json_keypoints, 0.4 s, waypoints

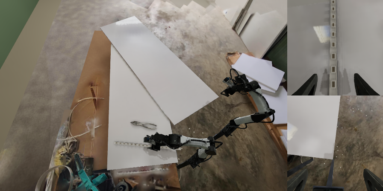R 272 -269 322, 48 2 -88, 4 -100 0, 94. L 315 559 256, 45 50 -74, 74 -67 1, 62. Camera 127 753 1402, 42 -31 -85, -59 -81 0
{"right": {"points": [214.3, -270.8, 426.8, 270.2, -211.8, 321.7, 274.4, -325.7, 321.8]}, "left": {"points": [260.5, 499.1, 344.3, 345.4, 531.5, 255.9, 284.5, 586.2, 255.3]}}

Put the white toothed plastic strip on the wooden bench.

{"left": {"points": [267.5, 513.9, 302.6, 344.4, 540.3, 205.6, 283.3, 593.6, 205.5]}}
